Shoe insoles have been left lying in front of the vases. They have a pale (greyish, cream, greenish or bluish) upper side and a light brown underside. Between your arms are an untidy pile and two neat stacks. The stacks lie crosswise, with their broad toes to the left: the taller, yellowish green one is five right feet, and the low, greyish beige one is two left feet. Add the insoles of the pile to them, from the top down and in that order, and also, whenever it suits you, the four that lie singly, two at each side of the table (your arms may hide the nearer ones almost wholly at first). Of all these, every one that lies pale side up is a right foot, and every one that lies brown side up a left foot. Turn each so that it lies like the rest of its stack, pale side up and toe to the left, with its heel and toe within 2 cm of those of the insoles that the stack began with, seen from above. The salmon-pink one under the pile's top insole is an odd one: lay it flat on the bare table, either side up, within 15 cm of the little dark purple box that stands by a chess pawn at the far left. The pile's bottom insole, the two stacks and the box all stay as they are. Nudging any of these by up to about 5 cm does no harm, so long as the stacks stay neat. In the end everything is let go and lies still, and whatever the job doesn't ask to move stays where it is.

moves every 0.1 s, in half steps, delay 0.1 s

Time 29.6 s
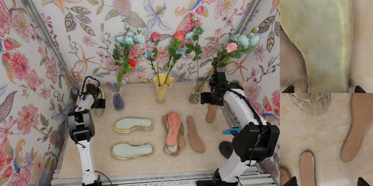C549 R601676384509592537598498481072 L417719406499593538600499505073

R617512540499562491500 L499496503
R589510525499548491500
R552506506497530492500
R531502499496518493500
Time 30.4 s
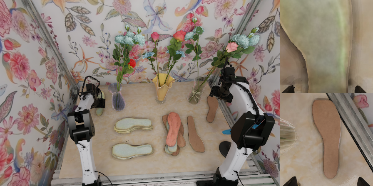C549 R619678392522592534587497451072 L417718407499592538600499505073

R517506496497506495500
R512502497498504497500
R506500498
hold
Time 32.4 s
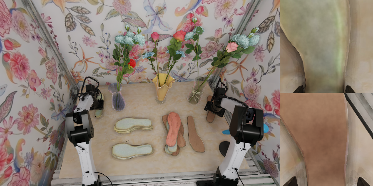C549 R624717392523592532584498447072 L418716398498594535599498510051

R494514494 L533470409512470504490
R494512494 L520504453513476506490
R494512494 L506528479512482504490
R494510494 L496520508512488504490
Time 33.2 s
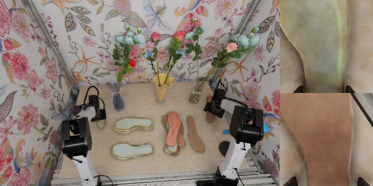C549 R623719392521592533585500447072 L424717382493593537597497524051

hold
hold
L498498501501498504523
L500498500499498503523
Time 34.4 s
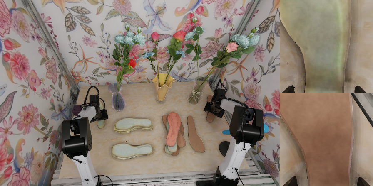C549 R623719392521592533585500447072 L424717380492594533596499526072

L500486486456506491500
L501500476448506487500
L500514478448506487500
L499518484451506487500
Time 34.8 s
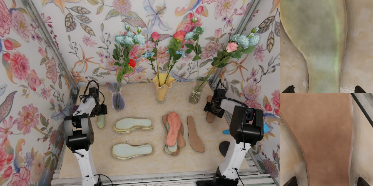C549 R623719392521592533585500447072 L423712384494598520597501526072

L498524487461506488500
L497526488469504489500
L500528474475504490500
L501528468480502492500
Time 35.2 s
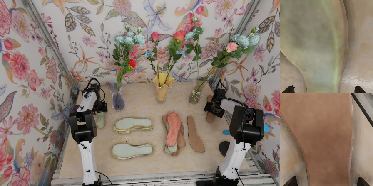C549 R623719392521592533585500447072 L423715388496600507597503524072

L501522468486502493500
L499516477488502493500
L498512479490502492500
L499508484493502493500
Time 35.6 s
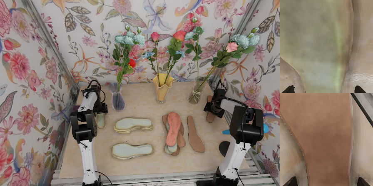C549 R623719392521592533585500447072 L423717386496600503597503524072

L499508484493502493500
L499508484493502493500
L499508484492502496500
L501508487492502496500
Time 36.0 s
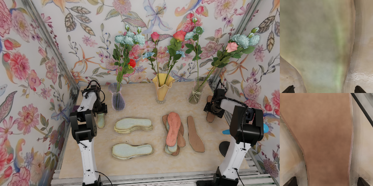C549 R623719392521592533585500447072 L423717385498600502597502523072

L502508492
L502506496
hold
L498492508
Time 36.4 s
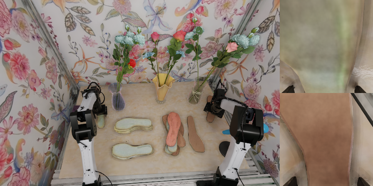C549 R623719392520592533585500447072 L423719383500600497597501522072

L498490508
L499494506
hold
hold
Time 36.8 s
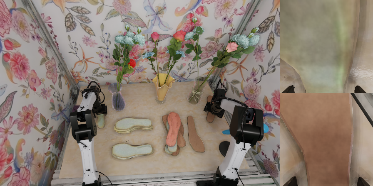C549 R623719392521592533585500447072 L423718384500600499597501522072

hold
L500504500501498502482
L500506500501498502482
L500506500501500502470
L499506498500500500479
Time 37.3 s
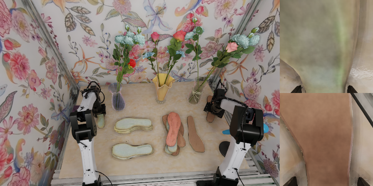C549 R623719392521592533585500447072 L423718384500600499597501522053

L499506498500500500483
L499504498500500500483
L499506498500500500483
L500496500
L500486500
L507462488500494500490
L514438478500488500490
L535410448500476500490
L555384423503462501490
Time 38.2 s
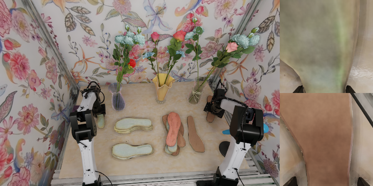C549 R623719392521592533585500447072 L423717382500600498597501525051

L579372402506448501490
L600376400508438502490
L618396407506426501490
L626416412502416499490
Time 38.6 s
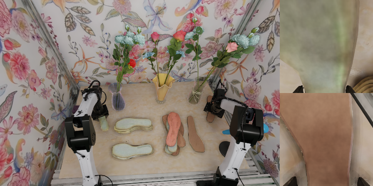C549 R623719392521592533585500447072 L435701367499600499589501545051

L638434433501406497490
L644444445499398498490
L651458474499396498490
L651466496497394499490
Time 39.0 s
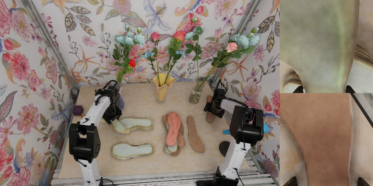C549 R623719392521592533585500447072 L458693358500600499566501575051

L647482527499398498490
L641508539493402500490
L610534532489418502490
L585546523489432505490
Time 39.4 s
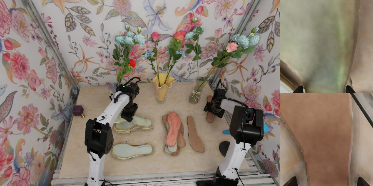C549 R623719392521592533585500447072 L484691365503600501529498596051

L545546503489452505490
L522544497490468507490
L506532494493480504490
L504526495495490503490
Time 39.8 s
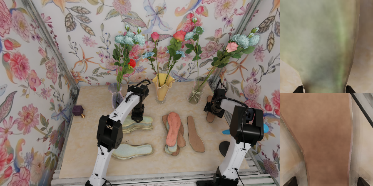C549 R623719392521592533585500447072 L493699367501600497508503600051

L503518493495494503490
L503512493
L503508493
L502506492
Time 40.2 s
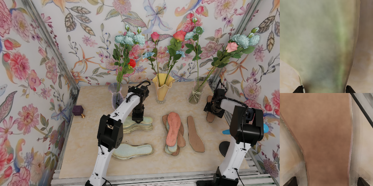C549 R623719392521592533585500447072 L493701368501600497505503600051

L502506492
L502504492
L502504492
L500502493
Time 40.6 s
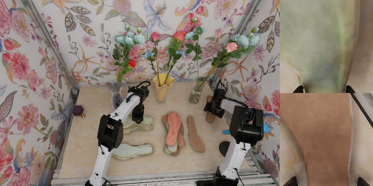C549 R623719392521592533585500447072 L493702368501600496504504600051

L498500494
L499496496
L498496497
hold
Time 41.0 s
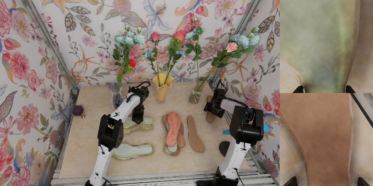C549 R623719392521592533585500447072 L492702367500600495503505600051

hold
hold
hold
hold
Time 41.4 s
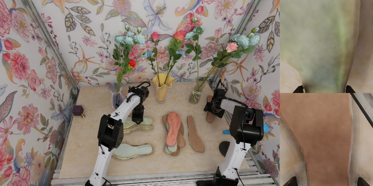C549 R623719392521592533585500447072 L492702367500600494503506600051

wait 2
R500504500500500500484 L497498499
R500506500500500500484 L493494497500500500490
R500506500500500500471 L493496497500500500522
R500506500500500500479 L494496499500502500522
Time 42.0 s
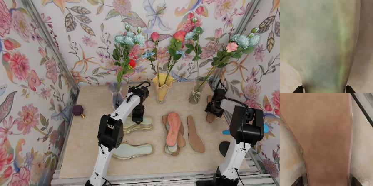C549 R623719391521592533585500447053 L492702367500600494503506600053

R501506502500500500487 L496494498500502500518
R501506502500500500487 L496496498
R501504502500500500487 L496496498
R501504502 L496496498
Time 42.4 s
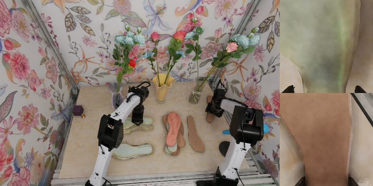C549 R623719391521592533585500447050 L492702367500600494503506600073

R501504502 L499496498
R496496501 L499484498
R491488501 L499472498
R478464493 L502450499506516491500
R466440484 L505438497512528482500
R456406455 L507438488523552470500
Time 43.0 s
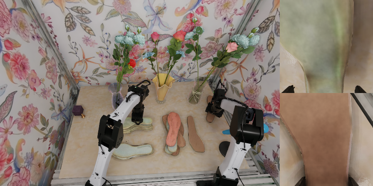C549 R623718391521592532585499447050 L492699366501600495507505600073

R444384434 L509432484535570458500
R441382400 L511436491552586451500
R444390376 L519444504566596447500
R443404363494504502490 L529454512578602451500
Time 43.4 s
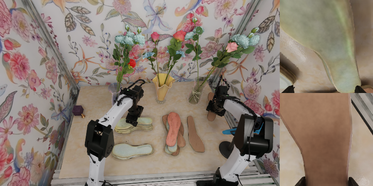C549 R616700382521591536586501448050 L490691359516599503537491592073

R439412358492504503490 L537454519587606454500
R433412362496504508490 L539450522596606460500
R428414363498504516490 L538444525604604465500
R419418367508502531490 L535438525612600469500
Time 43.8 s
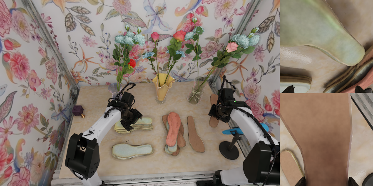C549 R607683362520590539586503449050 L491689354540590518569457558073

R408424369517500547490 L534434523617596473500
R384434380524494568490 L533432521623592479500
R365436395529488584490 L532428520629590484500
R340446421526476598490 L533426517634584488500
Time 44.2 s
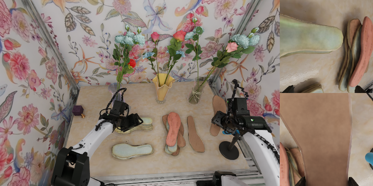C549 R595667343502584554583529452050 L492687352561573532577436500073

R324450441522468605490 L529422515638580490500
R309460473512456609490 L528420510641576495500
R303456496511450610490 L524418508645572498500
R303460525502444604490 L524416503649568500500
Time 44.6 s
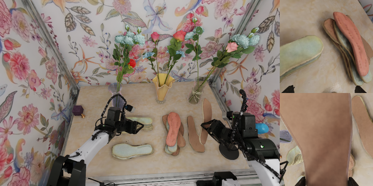C549 R572662333458567561565569469050 L494685351575553539565450442073

R306456540500442598490 L521416498650564502500
R314456556498440588490 L519416492654560504500
R321460563498438580490 L517416489655556505500
R331462567500436572490 L515422483656550507500
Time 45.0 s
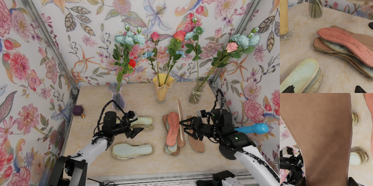C549 R545666339421545540538589475050 L496681350586531540543497410073

R336464568501436567490 L513432480655546510500
R354468558504438557490 L511438476654542511500
R367468557507440550490 L508440473655540513500
R399460540515450541490 L507444471646534511500
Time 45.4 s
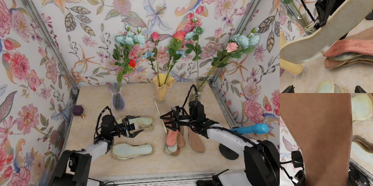C549 R522674351404526513521593469050 L497676349593512534523555420073

R427462520517460532490 L505450468639530511500
R457462497515470523490 L502460470615524508500
R473464492511478517490 L498466472592518504500
R482470491511484512490 L497474478562512502500
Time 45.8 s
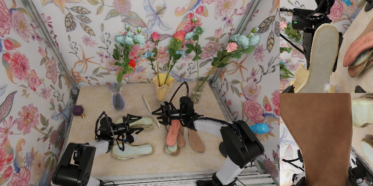C549 R513673356401514500513596474050 L498672347597500525510591460073

R483476492508488509490 L496480483540508500500
R484482494506488506490 L497486488526506500500
R484486494503490505490 L496490491518504498500
R487488494502492503490 L494494492513502498500
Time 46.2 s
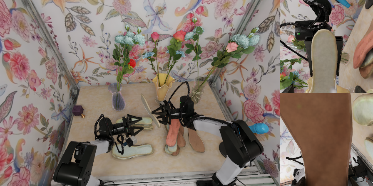C549 R512671356401511497511597477050 L499669345598497522508597476073

R492494496501494502490 L494496492511502498500
L496496493507502500500
L498496497
L499496498
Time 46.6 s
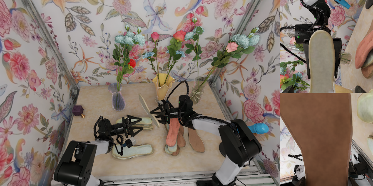C549 R510670355401509494511597479050 L498669344598496521509598480073

L500496500
hold
hold
hold
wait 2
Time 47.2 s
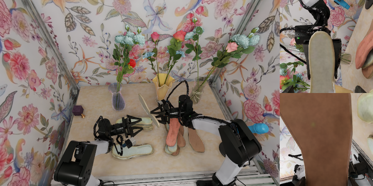C549 R510670355401509494511597478050 L498669344598496520508598480073

hold
hold
hold
hold
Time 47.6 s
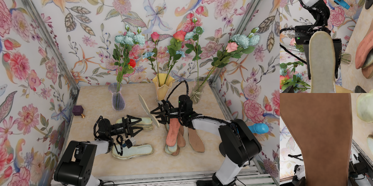C549 R510670355401510493511597478050 L498669344598496520508598480073

hold
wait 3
L512496504
L524494511
L551490519500502500500
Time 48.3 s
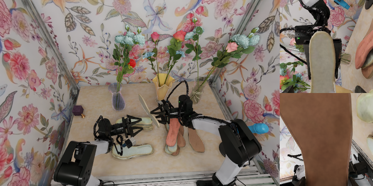C549 R510670355401510493511597478050 L498669344598496520508598480073

L573490526
L581500528
L575512530493496500500
L553518525491494501500
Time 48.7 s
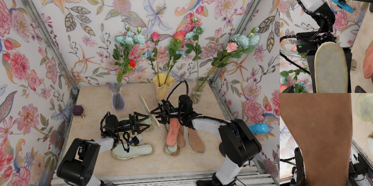C549 R510670355401510494511597478050 L509665346599495516508598483073

L536516522494494502500
L519514518494494502500
L512514514497496502500
L509516511
